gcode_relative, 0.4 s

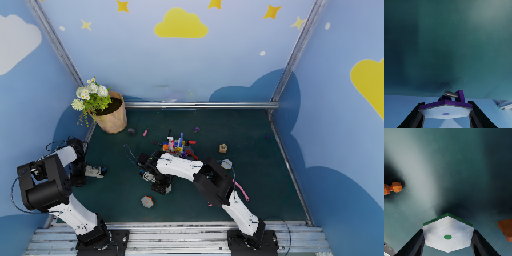R 211 70 40, -2 -2 -100, 92 -39 -1, 53. L 246 490 38, -11 36 -93, -96 -27 1, 54. Camera -122 -54 889, 63 0 -77, 0 -100 0

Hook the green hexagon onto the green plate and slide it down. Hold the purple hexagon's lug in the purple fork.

T1 G91 G1 X0.2 Y-0.3 Z0.0 A0.1 B-0.1 C0.0 S12.3
T2 G91 G1 X0.1 Y0.2 Z0.7 A0.0 B-0.5 C0.0 S12.4
